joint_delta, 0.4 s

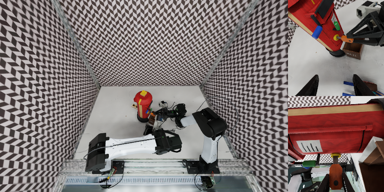R joints 21 117 45 75 -70 92, 314 -9 136, -3 100 2, 0 2 -100, 21. L joints -79 99 82 -73 -56 -64, 200 27 194, 80 16 -57, -7 -93 -36, 57. Camera -44 66 797, 63 1 -78, 0 -100 -1

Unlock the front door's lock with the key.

R501507503505504504479 L500500500500500500501
